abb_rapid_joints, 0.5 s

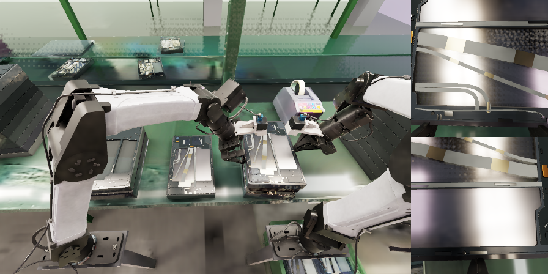R joints -23 89 65 -76 -28 -110, 238 -323 118, 4 49 -87, 100 -10 -1, 0. L joints -54 122 101 -41 23 35, 251 -148 107, -6 -58 -81, -100 10 1, 94. Camera -71 -17 557, 64 -3 -77, -3 -100 1
T_ROB_R: MoveAbsJ [-23.1,88.8,64.9,-76.2,-27.9,-109.9], vmax, fine, tool0;
T_ROB_R: g_MoveTo 0.0;
T_ROB_L: MoveAbsJ [-53.9,122.2,101.1,-41.1,23.2,35.5], vmax, fine, tool0;
T_ROB_L: g_MoveTo 93.9;

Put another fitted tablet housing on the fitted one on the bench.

T_ROB_R: MoveAbsJ [-12.6,83.9,68.5,-80.7,-39.0,-99.2], vmax, fine, tool0;
T_ROB_L: MoveAbsJ [-51.1,114.6,98.0,-39.8,26.6,37.9], vmax, fine, tool0;
T_ROB_L: g_MoveTo 94.3;
